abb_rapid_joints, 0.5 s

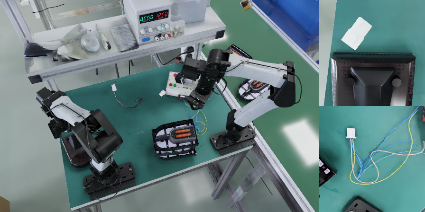R joints 55 65 68 -86 6 15, 118 -140 192, 15 5 -99, 63 -77 6, 78. L joints 27 73 52 -59 3 15, 214 381 103, 18 4 -98, 20 -98 0, 78. Camera -425 224 1031, 55 -20 -81, -34 -94 0
T_ROB_R: MoveAbsJ [55.2,65.4,68.4,-85.9,5.9,15.2], vmax, fine, tool0;
T_ROB_R: g_MoveTo 78.4;
T_ROB_L: MoveAbsJ [27.2,72.9,52.2,-59.2,3.1,15.3], vmax, fine, tool0;
T_ROB_L: g_MoveTo 78.2;

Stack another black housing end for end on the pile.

T_ROB_R: MoveAbsJ [31.4,62.6,61.8,-85.6,8.2,15.2], vmax, fine, tool0;
T_ROB_R: g_MoveTo 78.3;
T_ROB_L: g_MoveTo 78.8;
